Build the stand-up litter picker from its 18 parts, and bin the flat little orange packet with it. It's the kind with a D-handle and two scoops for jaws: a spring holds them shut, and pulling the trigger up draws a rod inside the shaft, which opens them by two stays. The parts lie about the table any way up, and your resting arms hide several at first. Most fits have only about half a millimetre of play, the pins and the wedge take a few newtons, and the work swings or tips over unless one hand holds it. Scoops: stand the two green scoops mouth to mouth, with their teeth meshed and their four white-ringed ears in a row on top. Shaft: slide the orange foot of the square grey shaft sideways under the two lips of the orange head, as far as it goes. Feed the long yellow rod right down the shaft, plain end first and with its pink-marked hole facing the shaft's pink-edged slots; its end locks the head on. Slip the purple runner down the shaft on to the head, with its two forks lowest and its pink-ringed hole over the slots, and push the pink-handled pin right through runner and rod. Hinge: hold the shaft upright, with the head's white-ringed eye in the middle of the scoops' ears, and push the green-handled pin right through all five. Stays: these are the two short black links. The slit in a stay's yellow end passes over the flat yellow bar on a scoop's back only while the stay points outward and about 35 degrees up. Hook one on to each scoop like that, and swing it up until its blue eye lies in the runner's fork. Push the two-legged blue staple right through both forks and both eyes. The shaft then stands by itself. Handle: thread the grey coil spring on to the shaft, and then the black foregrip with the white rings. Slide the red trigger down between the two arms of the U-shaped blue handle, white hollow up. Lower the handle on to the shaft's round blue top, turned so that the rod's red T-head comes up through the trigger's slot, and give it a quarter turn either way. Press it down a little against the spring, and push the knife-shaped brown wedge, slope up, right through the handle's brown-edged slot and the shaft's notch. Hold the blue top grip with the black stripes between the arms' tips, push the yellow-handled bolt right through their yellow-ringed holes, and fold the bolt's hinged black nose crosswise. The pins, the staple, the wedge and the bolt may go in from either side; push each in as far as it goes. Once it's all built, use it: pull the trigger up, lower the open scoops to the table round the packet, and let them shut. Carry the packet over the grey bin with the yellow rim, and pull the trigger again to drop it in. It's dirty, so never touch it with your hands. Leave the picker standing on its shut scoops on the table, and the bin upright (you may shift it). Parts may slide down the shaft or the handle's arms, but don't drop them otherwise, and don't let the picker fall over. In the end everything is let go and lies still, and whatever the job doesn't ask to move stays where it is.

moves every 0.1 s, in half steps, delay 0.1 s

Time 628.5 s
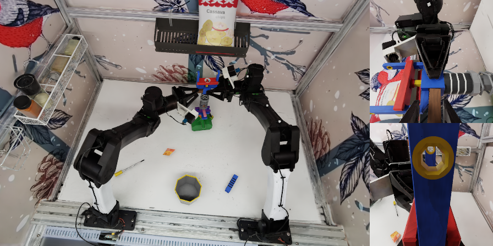C558 R524665395400502494494500600032 L517663388590499544500600502025

R499496499 L470514523496490501500
R499496499 L473516523494490503500
R499496499503498500527 L477516519494492503500
R500496497503496500527 L486516514494494503500
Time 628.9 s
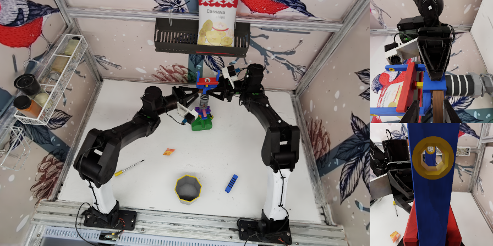C558 R524665395400502495495500600034 L515662389590499544500600502025

R499494496503496500524 L487516512494494503500
R500484494510496502500 L494514506494496503500
R500470492514496500500 L501514499
R500466494516498502500 L503512497
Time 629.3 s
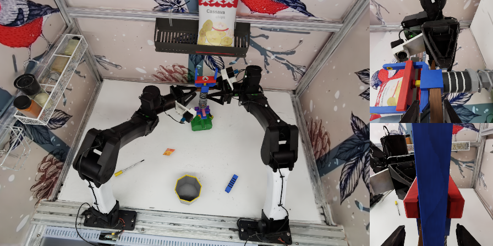C558 R524669396400502495495505600058 L513663391588500547499600501025

R500468494513498502500 L503508497
R500470494510498502500 L504506496
R499476493507498502500 L503504494
R500480492506498500500 L503504494
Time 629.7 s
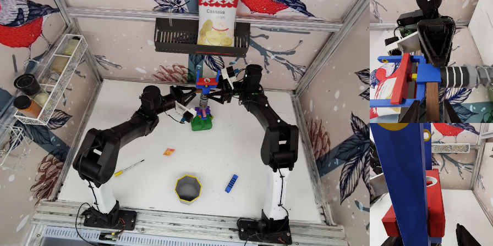C558 R524668396400502495495502600058 L513664391588501547499600500025

R499482493 L503502497
R500482494
R500484494 L501496499
R500488494 L501496499
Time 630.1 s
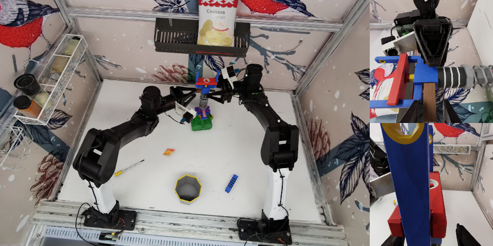C558 R524666395400502494494500600058 L513665391588502547499600499025

R499494496 L501496499
L501496499
R499506501
R499506501 L500496500
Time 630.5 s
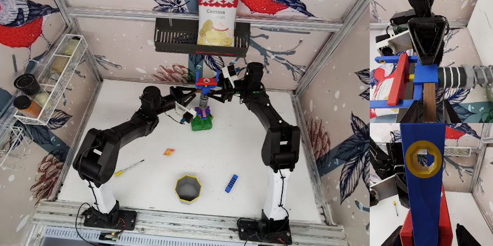C558 R524664395400502494494499600058 L513665391588502547499600499025

R499506501
R499504501
R500504503
R500504503
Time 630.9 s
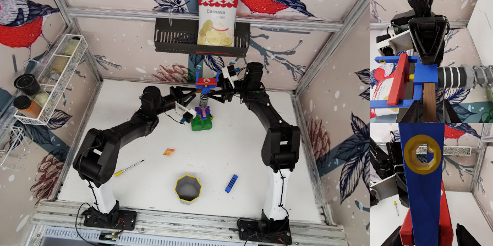C558 R524665395400502494494500600058 L513665391588502547499600499025

R500504503
R499506501
R500506503
R508506503500504500500 L483498491
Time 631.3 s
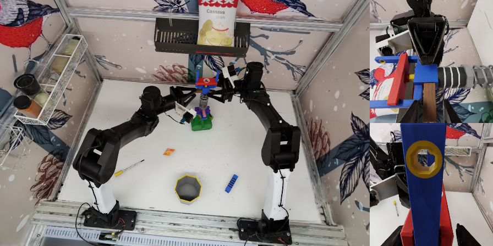C558 R524664395400502494494499600058 L513665391588502547499600499025

R517506503500508500500 L466498485
R531506506500516500500 L444504468501500499512
R542504507500522500500 L425496456503500497512
R544494508500522500500 L432494458503500497507
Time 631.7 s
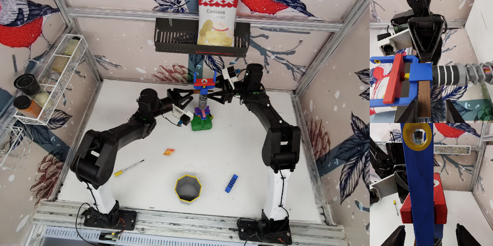C558 R526667394400503497497501600058 L507668388587503548498600497037

R554482510504528501500 L437498455492496494500
R558480511504532501500 L442510451479492493500
R552486508503530500500 L449516455475492494500
R552490505497534497500 L446522458468488492500
